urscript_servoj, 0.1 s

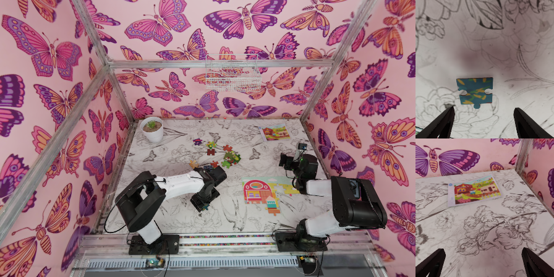R joints -8 86 21 41 0 2, 379 -357 94, 90 -13 -42, -16 -99 -3, 92. L joints -52 93 53 -47 0 -90, 167 91 37, 3 -5 -100, 62 -78 5, 72. Camera -137 90 879, 63 -1 -77, -2 -100 0
servoj([-0.1344, 1.5096, 0.3751, 0.7077, 0.0086, 0.0286]) # right
rq_move(0) # right
servoj([-0.9046, 1.6221, 0.9205, -0.8150, 0.0010, -1.5782]) # left
rq_move(57) # left

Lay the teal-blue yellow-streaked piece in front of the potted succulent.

servoj([-0.9059, 1.6359, 0.9094, -0.8410, 0.0013, -1.5888]) # left
rq_move(60) # left
